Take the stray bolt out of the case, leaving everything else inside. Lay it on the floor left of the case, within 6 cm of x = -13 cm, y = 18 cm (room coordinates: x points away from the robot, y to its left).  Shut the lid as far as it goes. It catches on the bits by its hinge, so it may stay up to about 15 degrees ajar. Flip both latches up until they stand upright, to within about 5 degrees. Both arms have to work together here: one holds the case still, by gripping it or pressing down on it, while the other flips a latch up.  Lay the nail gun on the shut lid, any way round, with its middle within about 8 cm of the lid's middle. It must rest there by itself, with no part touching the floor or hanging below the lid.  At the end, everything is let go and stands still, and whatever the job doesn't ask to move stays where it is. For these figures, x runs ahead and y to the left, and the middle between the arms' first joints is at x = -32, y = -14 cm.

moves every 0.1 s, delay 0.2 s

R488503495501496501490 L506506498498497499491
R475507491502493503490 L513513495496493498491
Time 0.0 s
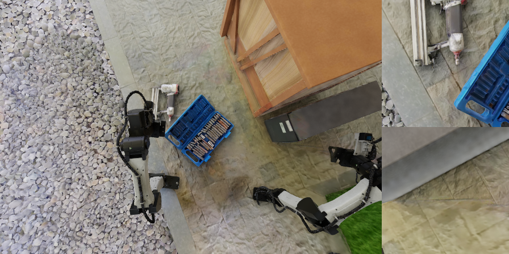C583 R665724254506587549599501485094 L460726284508588546599498488094

R462509486503489504477 L518518493495491497483
R453504484506487504482 L518517493495489497487
R451501485508485503491 L515512494498488498493
R450503487508484504481 L515510494499487498486
R449505488508484505481 L516511493499487498486
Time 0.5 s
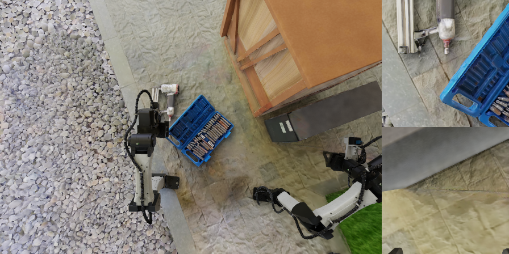C583 R657729249499588548600505492068 L467734282508592538600494494074

R448507489508483506489 L516511493499486498493
R458504491507486506500 L511507495500488499500
R457503493507486506480 L511507495500488498486
R453506493506485507480 L512508495500488498486
R446510490505484508489 L515512493498488498492
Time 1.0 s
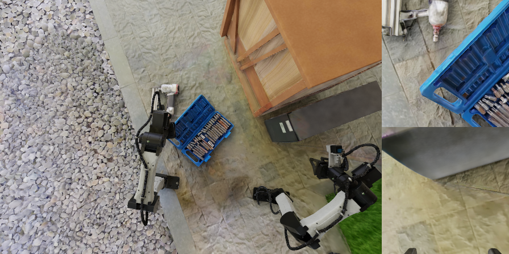C583 R642732243489584552599508508044 L474740279506595532599492506057

R455506492505487507500 L512508494499489499500
R456506494506487507480 L511509495499489499486
R454508496506486508480 L512512495499488498486
R449511497506485509490 L515516494497488498493
R459506498506489507500 L512512495498489499500
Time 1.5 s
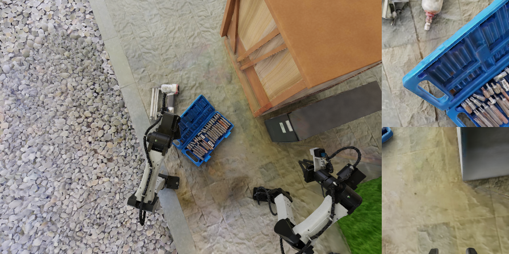C583 R628736241477582553597512522019 L479745277505596528598490517040

R461506502504491507492 L512512496498489499492
R460509505502492508492 L513515496497488500492
R455513506500491508500 L515519495495488500495
R466510505499495507500 L512516497496490500500
R470509509498497505500 L512517497496489501500
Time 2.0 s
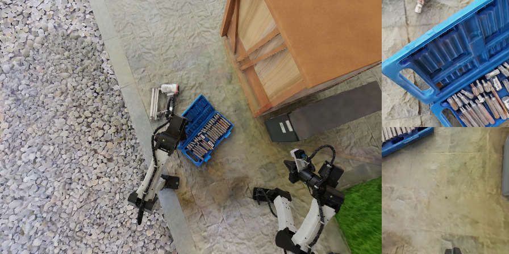C583 R610742240461579548588517544000 L486751274505597524595488529026

R470511512497497504500 L513518495496488501500
R463516513495495504500 L516521494495488501500
R472514512496498503500 L511517495496489501500
R474514517496499503500 L511517496496489502500
R473516520495499503500 L513517495496488502500
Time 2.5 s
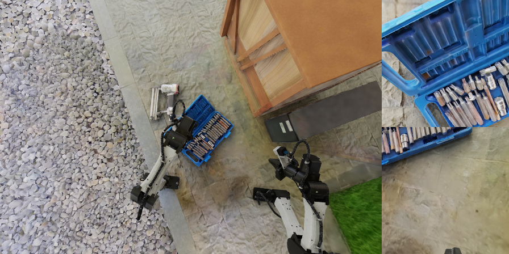C583 R595747242451578539581523555000 L493758272504598518591489540025

R466519522494496503500 L515521493495488502500
R473514518496497503500 L511518494495490502500
R473513520497497503500 L510517494496489502500
R472514522497496503500 L513518493495489502500
R466518524496494503500 L516521491494488502500
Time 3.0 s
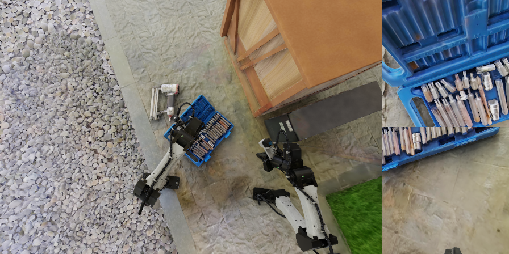C583 R584755248447580528576530558000 L499764270502599513585491551025

R472513520498496503500 L512519492494490502500
R471507522499495504500 L512518491494489502500
R468505524500494505500 L513518490494489501500
R463507527498493505500 L516521488493489501500
R467503522499494506500 L514519489493491501500
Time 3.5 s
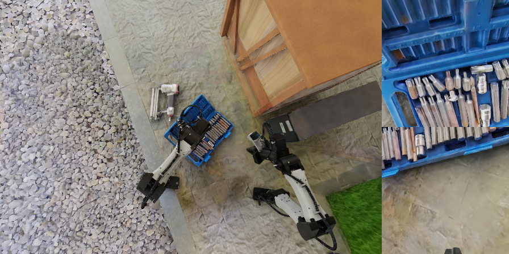C583 R575763254445582519572534560000 L504769270501600510579494561025

R469499519499494507500 L512517489493491501500
R472496517500495507500 L511515489494492500500
R472497515499494506500 L510513489494493500500
R475497512499495506500 L508512488494494501500
R479496509499496505500 L506511489494495501500
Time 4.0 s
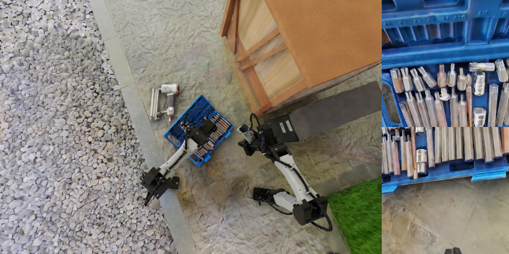C583 R565770263443582511567538564000 L510775268500600505572496570025

R482495508499496505500 L505510489494496501500
R482495506499496505500 L504509489495497501500
R483495506499496505500 L504509489495498501500
R483496505499496505500 L503509489494498502500
R484495505499496505500 L503509489494498502500
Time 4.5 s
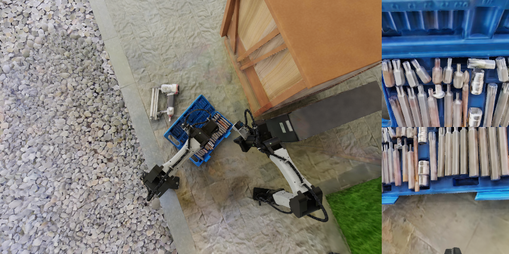C583 R560772266442581507564540565000 L513777267500600504567497574025

R485495504499497505500 L502508489494498502500
R487493502500497504500 L501505490495499501500
R489492501500497504500 L500504491496500501500
R490492501500498504500 L499504491496500502500
R491492501500498504500 L499504491496500502500
